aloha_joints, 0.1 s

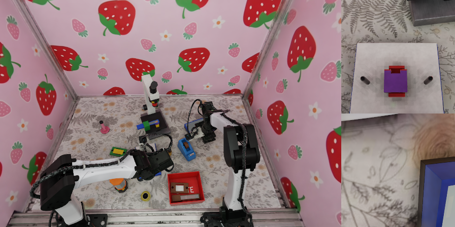R joints 7 113 78 -42 -4 -104, 408 -247 32, 21 9 -97, 91 35 23, 72. L joints -65 100 68 -46 -43 -72, 249 43 108, 69 14 -71, 21 -98 0, 42. Camera -141 -67 884, 64 -1 -77, -2 -100 -1
[-1.134, 1.738, 1.182, -0.802, -0.753, -1.253, 0.44, 0.124, 1.977, 1.365, -0.736, -0.063, -1.821, 0.76]

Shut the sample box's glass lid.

[-1.134, 1.738, 1.182, -0.802, -0.753, -1.253, 0.45, 0.126, 1.969, 1.395, -0.796, -0.044, -1.813, 0.76]
